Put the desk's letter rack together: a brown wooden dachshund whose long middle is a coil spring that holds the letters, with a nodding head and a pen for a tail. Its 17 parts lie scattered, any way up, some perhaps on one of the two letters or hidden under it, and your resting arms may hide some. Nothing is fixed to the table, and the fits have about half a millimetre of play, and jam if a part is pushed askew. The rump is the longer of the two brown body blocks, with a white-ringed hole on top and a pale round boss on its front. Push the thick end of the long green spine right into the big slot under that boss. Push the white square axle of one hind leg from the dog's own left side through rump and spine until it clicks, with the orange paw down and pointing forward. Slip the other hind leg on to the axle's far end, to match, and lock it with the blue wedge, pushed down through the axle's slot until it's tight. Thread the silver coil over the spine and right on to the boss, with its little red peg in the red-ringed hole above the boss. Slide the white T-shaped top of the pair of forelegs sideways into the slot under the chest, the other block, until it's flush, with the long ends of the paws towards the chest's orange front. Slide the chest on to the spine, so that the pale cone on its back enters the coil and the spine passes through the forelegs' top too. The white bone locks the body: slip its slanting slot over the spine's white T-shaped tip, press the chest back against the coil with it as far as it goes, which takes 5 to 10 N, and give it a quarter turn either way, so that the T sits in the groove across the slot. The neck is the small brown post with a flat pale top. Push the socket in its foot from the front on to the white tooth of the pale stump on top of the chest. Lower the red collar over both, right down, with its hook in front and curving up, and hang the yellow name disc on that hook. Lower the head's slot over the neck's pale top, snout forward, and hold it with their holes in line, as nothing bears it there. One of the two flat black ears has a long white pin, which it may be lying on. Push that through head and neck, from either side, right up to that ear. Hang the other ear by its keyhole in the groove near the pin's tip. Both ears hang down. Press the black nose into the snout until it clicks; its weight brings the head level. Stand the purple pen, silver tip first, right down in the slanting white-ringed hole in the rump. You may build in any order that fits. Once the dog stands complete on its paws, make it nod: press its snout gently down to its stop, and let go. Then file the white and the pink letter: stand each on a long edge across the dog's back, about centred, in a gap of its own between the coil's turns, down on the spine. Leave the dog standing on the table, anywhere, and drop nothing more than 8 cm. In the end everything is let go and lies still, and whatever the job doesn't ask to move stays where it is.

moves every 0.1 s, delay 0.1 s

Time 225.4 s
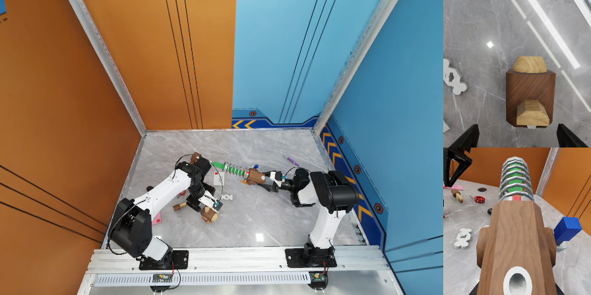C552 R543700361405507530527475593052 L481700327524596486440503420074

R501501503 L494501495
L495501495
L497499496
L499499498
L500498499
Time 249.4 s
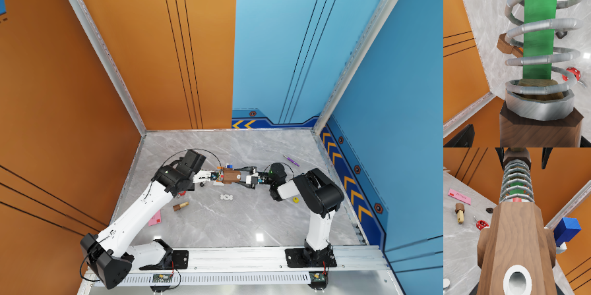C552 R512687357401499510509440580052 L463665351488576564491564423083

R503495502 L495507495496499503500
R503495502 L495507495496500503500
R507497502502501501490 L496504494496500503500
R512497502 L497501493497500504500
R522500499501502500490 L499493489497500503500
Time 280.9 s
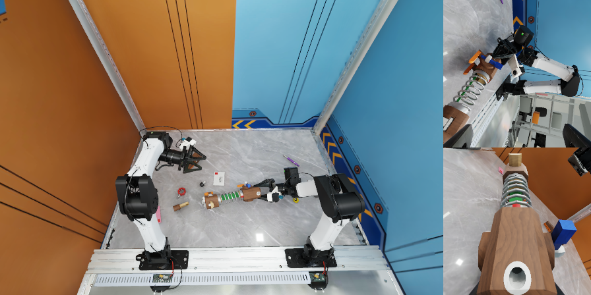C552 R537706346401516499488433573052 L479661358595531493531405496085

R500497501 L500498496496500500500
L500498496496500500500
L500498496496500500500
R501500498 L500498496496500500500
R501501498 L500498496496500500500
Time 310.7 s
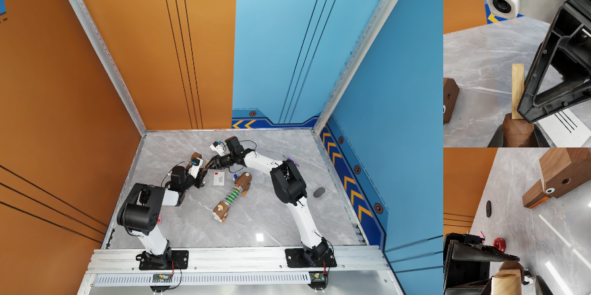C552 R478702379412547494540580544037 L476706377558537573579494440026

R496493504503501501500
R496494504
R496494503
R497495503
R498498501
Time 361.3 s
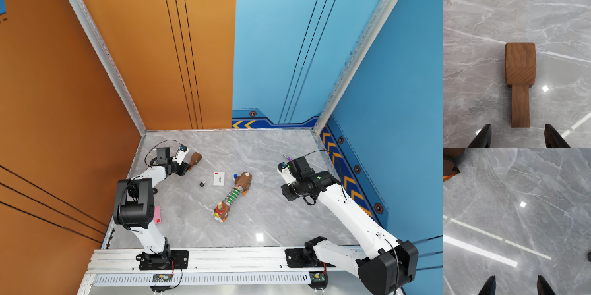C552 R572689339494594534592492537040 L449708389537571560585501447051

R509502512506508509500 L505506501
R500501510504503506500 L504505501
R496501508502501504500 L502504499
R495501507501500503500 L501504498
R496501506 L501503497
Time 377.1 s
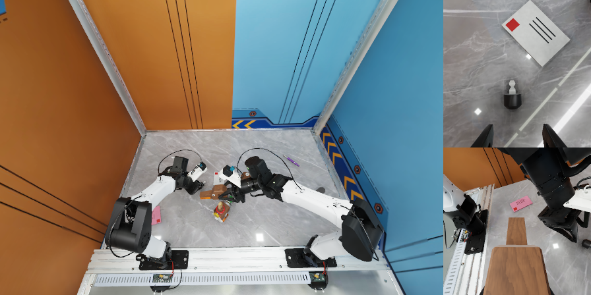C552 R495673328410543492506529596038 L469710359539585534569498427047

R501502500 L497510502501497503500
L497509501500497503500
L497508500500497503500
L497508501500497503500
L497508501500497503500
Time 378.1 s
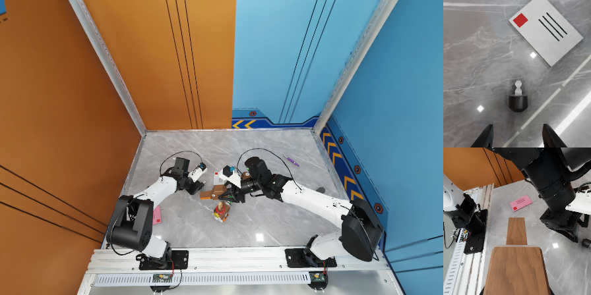C552 R495673328410543493506529596038 L468712360535586536571500430047

hold
hold
L503504502
L505507504
L507511507
L508512509
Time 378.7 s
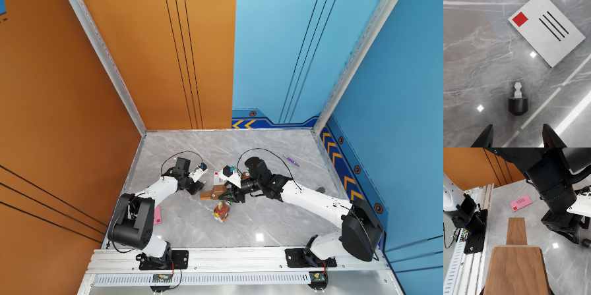C552 R495673328410543493506529596038 L469714360535587535571500429047

L508510510
L507508510
L505506508
L503505507
L501504505
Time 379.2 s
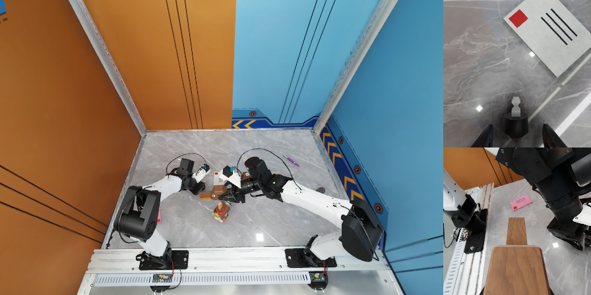C552 R495673328410544492506529596038 L471719362535587535571500429047

L500505502
L500504501
L500503500
hold
hold
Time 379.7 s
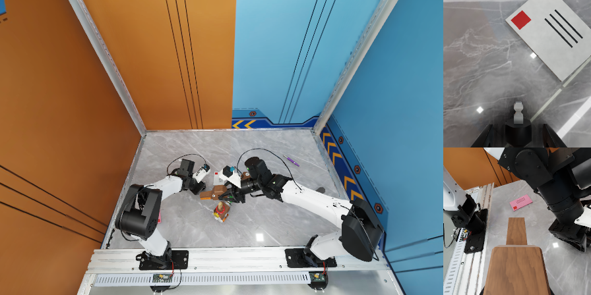C552 R495673328410544492506529596038 L471720363535586536571500429047

hold
hold
L500501500500500500460
L500500500500500500460
L500500500500500500473
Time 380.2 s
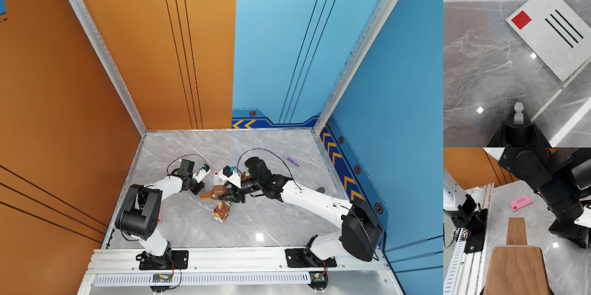C552 R495673328410544492506529596038 L471720363535586536571501429021

L500500500500500500480
L500500500500500500480
L500500500500500500480
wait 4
R497500502500499500490 L500496501
R495500503500498499490 L501492501
R487500507500495498490 L495483500499501501490
R479499512500491498490 L490473498498502501490
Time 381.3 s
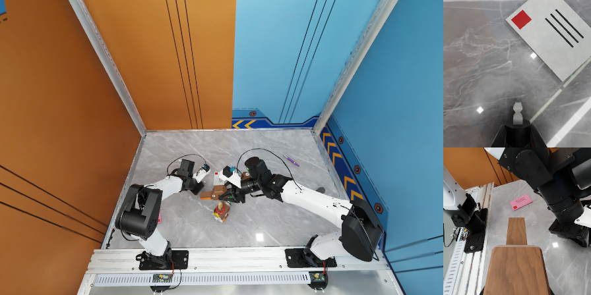C552 R495673328411545492505528596038 L471720363535587535571500429021

R472501516501488498490 L471471488494507503490
R471506515500486498490 L453471479491512504490
R472513512499485498490 L443478464487518502490
R472518511498484498490 L445484450484523498490
R474525509497485499490 L455485438484526491490
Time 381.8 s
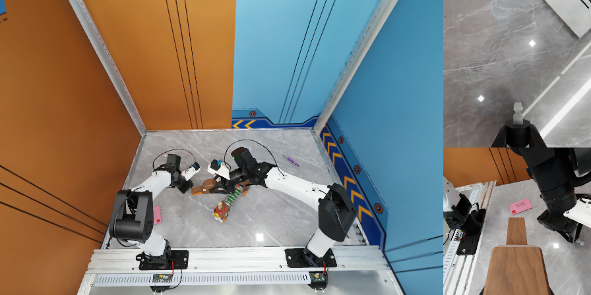C552 R483674336414547481493525596038 L452714357532592523566495425021

R476529508497485499490 L463482433486527485490
R480534506496486500490 L475479435492525478490
R481535505496486501490 L484478437496523472490
R483537503496487502490 L496476447501519470490
R483537502496488502490 L506475454503516469490
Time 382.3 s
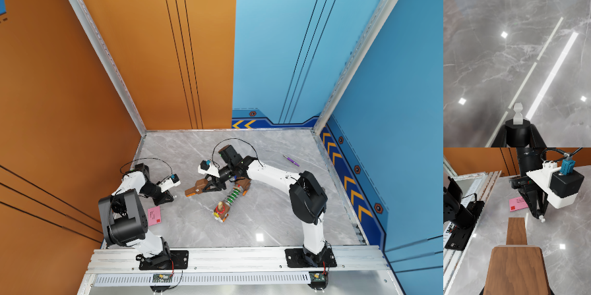C552 R475687341418547469479526594038 L434712337551586505548476416021

R486533501496489502490 L521476469504512474490
R488529500496490503490 L531476480503509479490
R492521498496492503490 L531479489502506484490
R495515496495493502490 L526481493501503488490
R496509496496495502490 L519483494500500491490
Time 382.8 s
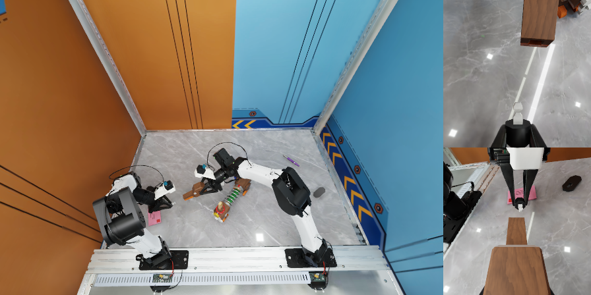C552 R471697342420546463472526592038 L438709331565576502534473410021

R497505496496496502490 L514484494499499492490
R498505496495497501490 L512485494499499493490
R498505496495497501490 L510486494498499493490
R498506496495497500490 L510486494498499493490
R498505496495497500490 L510486494498499493490
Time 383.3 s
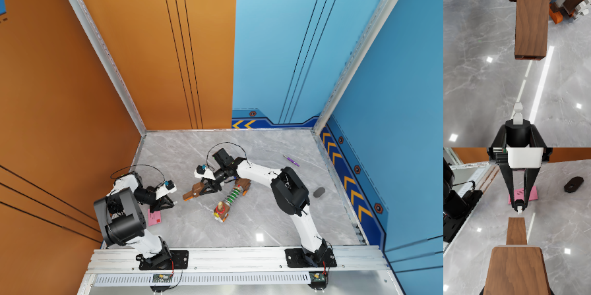C552 R471697342420545461470525592038 L440708331567574502533473410021

R499506497495498500490 L509487494499499494490
R500506496496498499490 L506490495499500496490
R501504497497499499490 L504494496
L502498498
hold
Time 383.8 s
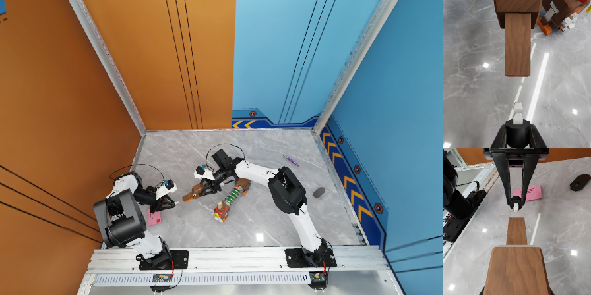C552 R471699341421544457468530590038 L443704330571571502532470410021

hold
hold
L498501501
L499501501
L499501501
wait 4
L502501502500500500490
L505502502500500499490
L509501504
L511501506
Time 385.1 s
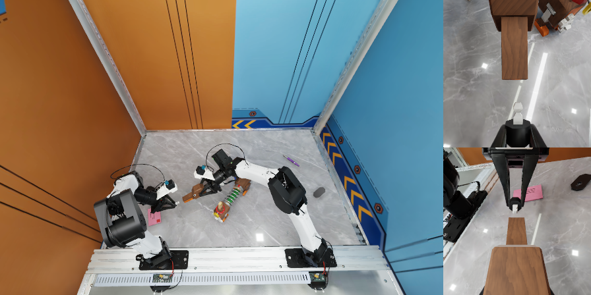C552 R471699341421544457468530590038 L444704330571571501530470409021

L511500506500497498490
L508500506500497498490
L505500504500496499490
L503500502500497499490
L502500501
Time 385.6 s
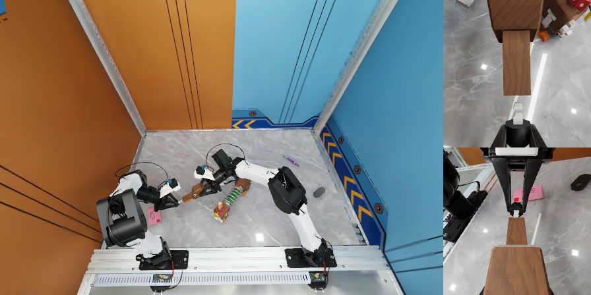C552 R471699341421544457468530590038 L446705331571570500530470410021

hold
hold
hold
hold
hold
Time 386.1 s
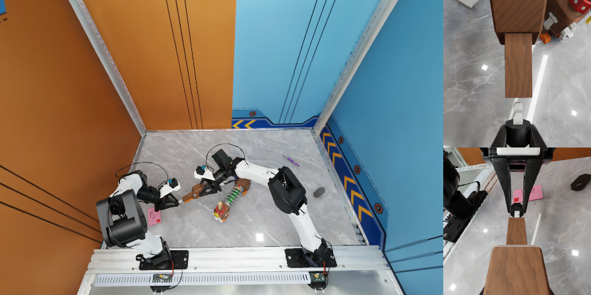C552 R471699341421544457468530590038 L447704331572570502532470410021

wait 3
L500500500
L500500501
L501500501
hold
L501500501
L502499501
L502499501
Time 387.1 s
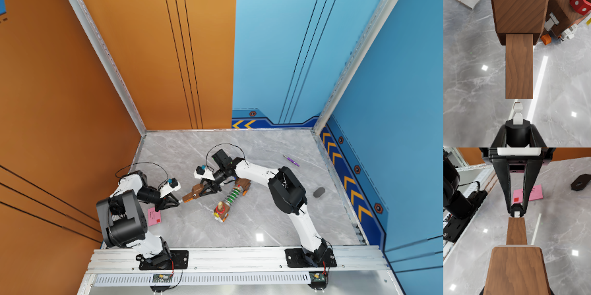C552 R471699341421544457468530590038 L447705332572570502532470410021

L502499501
hold
hold
L501499501
L502499501
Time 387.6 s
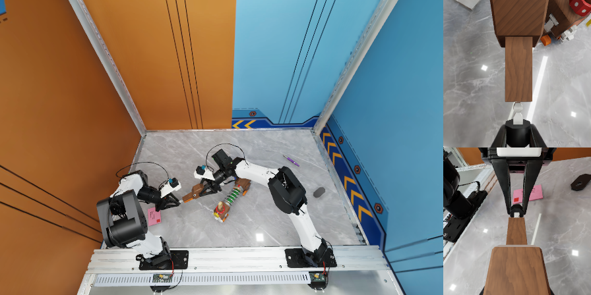C552 R471699341421544457468530590038 L447704332572570502532470410021

L502499501
L502499501
hold
L501500501
L503499502501500499490
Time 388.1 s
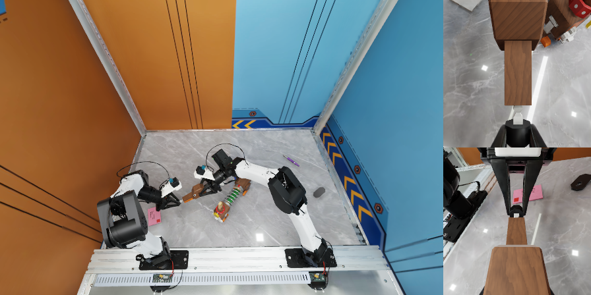C552 R471699341421544457468530590038 L448704332572570502532470410021

L505499503
R499499499 L507498504
L509498504
L509497504
R499499498 L508497504500499498490
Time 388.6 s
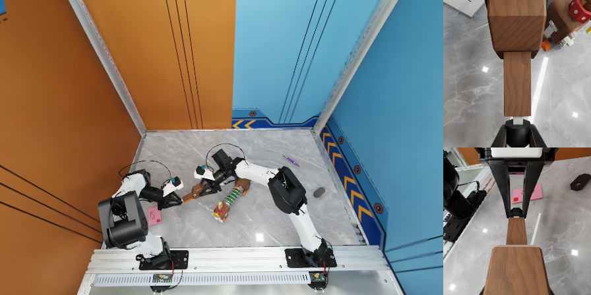C552 R471699342421544458468529590038 L451704333572570502531471410021

R498499497500499501490 L508496504500499497490
R497498495 L508495504501499496490
R496499494500498501490 L508495504501499496490
R495499493500497502490 L508494504502499495490
R494498491500497502490 L510492505502499494490
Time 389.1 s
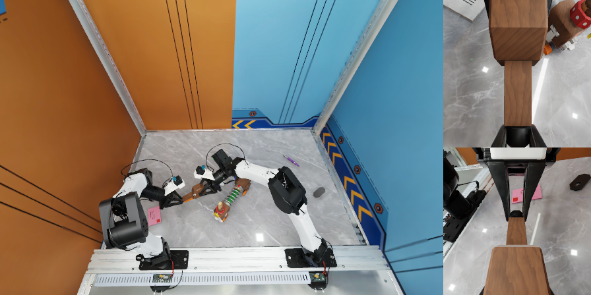C552 R471699342421544458468529590038 L452703334572569503532470410021

R493498490500497502490 L511491506503499493490
R494498490500497502490 L511491505503499493490
R494498490500497502490 L511491505503500493490
R495498492500497502490 L508494503502500495490
R497498495500498501490 L505496502501500497490
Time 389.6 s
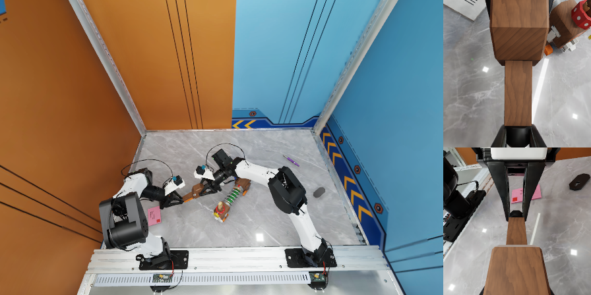C552 R471699342421544458468529590038 L452703334572569503533470410021

R499499497 L503498501501500498490
R500499498500499501490 L502499500500500499490
R500499498 L502499500
R500499498 L502499500
R500499498 L502499500
R500499498 L502499500
R500499498 L502499500
R499499498 L502499500
R499499498 L502499500
R500499498 L502499500
R500499498 L502499500
R499499498 L502499500
R499499498
R499499498
R499499498
R499499498 L501499500500500499514
R499499498 L501499500500500499514
R499499498 L501499500500500499513
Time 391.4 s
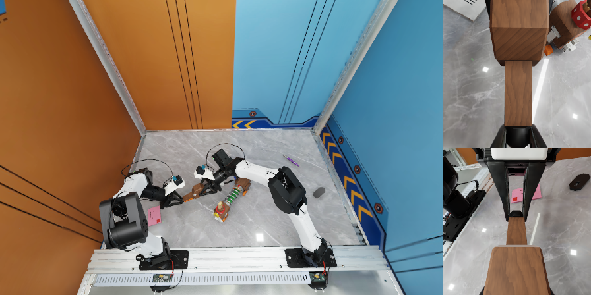C552 R471699342421544458468529590038 L452703334573568503532470410028

L497502499
R502501501 L494503498499500503500
R503502502 L495504498499500504500
R506502506 L493503499499500504500
R510502510501501499490 L491502499499500504500
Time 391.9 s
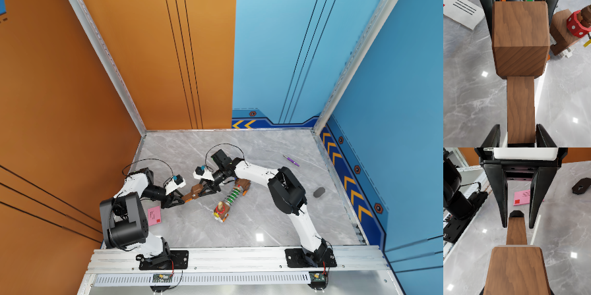C552 R470698341421543457466528590038 L454702335574567504531470410035

R517500516503500500490 L485496500499500504500
R525497525505500501490 L480490500499500504500
R518499532510500504490 L472482503503501505500
R508504533514498506490 L467478503505502506500
R486513521515497506490 L459481507514501511500
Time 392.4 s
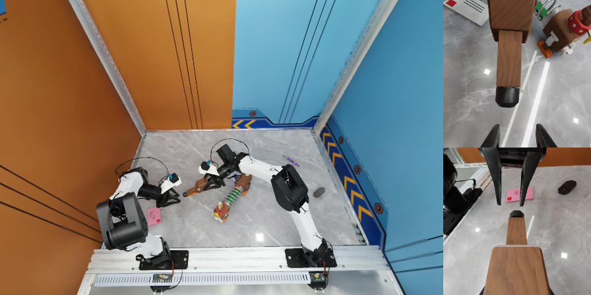C552 R475696349418543461466519592038 L448699335573568507535472411035

R469523510513496505490 L453484511521501516500
R458528500512497504490 L458492514524501519500
R452526497512498505490 L464497519525502521500
R456520500512501505490 L480507520518503517506
R462514505511503505490 L492516517511502512506
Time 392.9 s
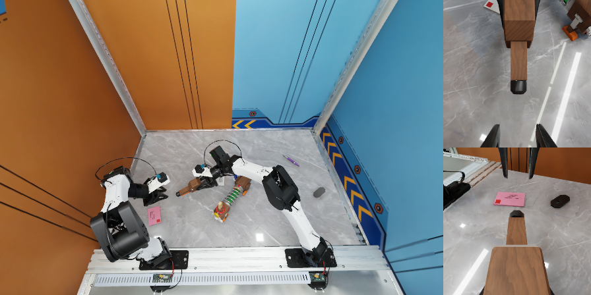C552 R464701350417541462459502591038 L435693339561575526540499408036

R473510510508504504490 L497518513505501507500
R480508512506505503490 L498514511503501506500
R488508512504505501490 L495508510503500505500
R492509511503505499490 L494506508502499505500
R495510512502505498490 L494505505501499504500
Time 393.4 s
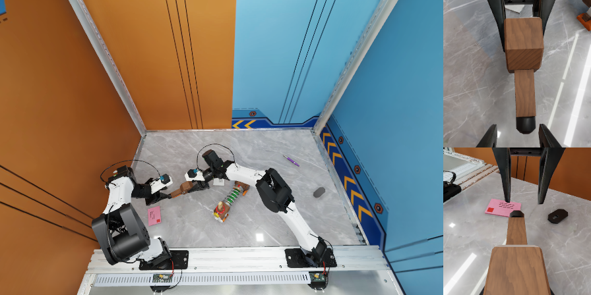C552 R455702349415538464458492590038 L435697342558576529538507408040

R497511511501505498490 L494504504501499504500
R497512510501505498490 L495504504501500504500
R498512510501505497490 L495504504501500504500
R498512508501504497490 L496503503501500503500
R499509506500503498490 L497502502
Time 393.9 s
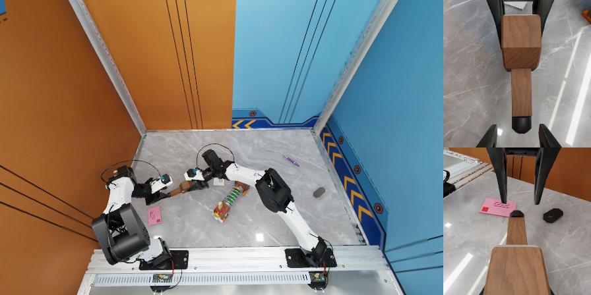C552 R454703350414539466460491591038 L434698342556577530538508408040

R499503503 L498501501
R499498501
R499496500
R500496500
R500496499
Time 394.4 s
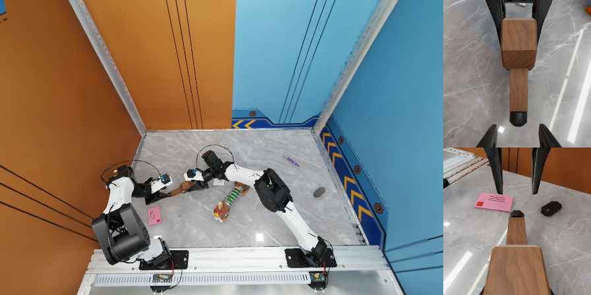C552 R454706351414540468462492592038 L433698343555578531538509408040

R500497499
R500497499
R501497499
R501497499
R501497499
R501497499
R500497499 L503506502
R500497499 L506513504
R500497499 L510519506
R501498499 L512523508499500499500
R500498499 L511521510
R500498499 L510519511
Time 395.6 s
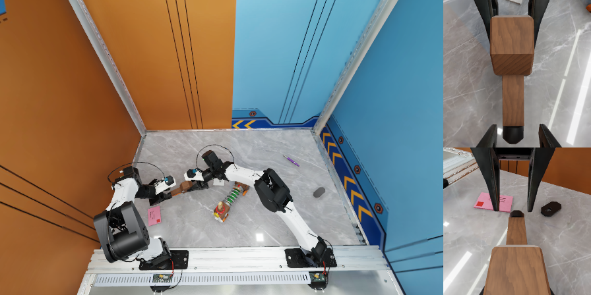C552 R454705351414540468462492592038 L438704344556578528537507407040

R500498499 L508517511
R501498499 L507515511
R500498499 L505513510
R500498499 L504510508
R500498499 L502507506
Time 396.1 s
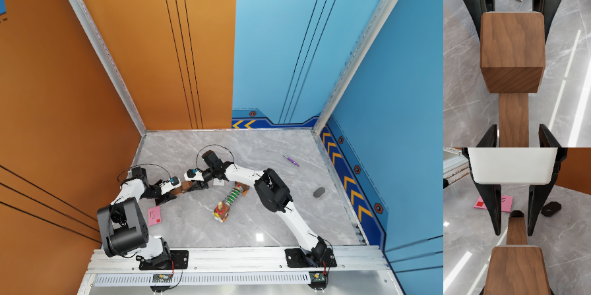C552 R454705351414540468462492592038 L441710346556578529537507407040

R501498500 L501505505
L500504503
R500498499 L500504502
L500504501
L501504500
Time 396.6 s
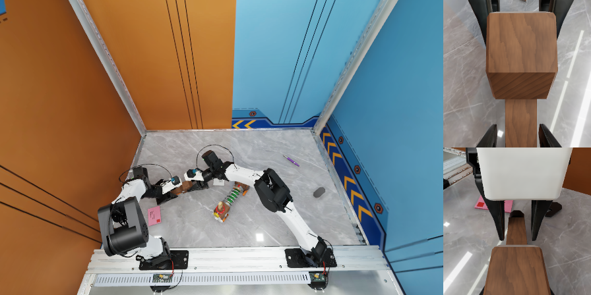C552 R454705351414540468462492592038 L441710347556577530538508408040

L500503500
hold
hold
hold
hold
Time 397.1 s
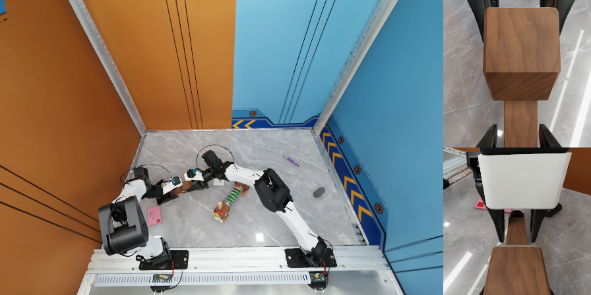C552 R454705351414540468462492592038 L441711347556578530538508408040

L500500500500500500460
L500500500500500500460
L500500500500500500479
L500500501500500500479
L500500501500500500479
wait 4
R500500500500500500514
R500500500500500500513
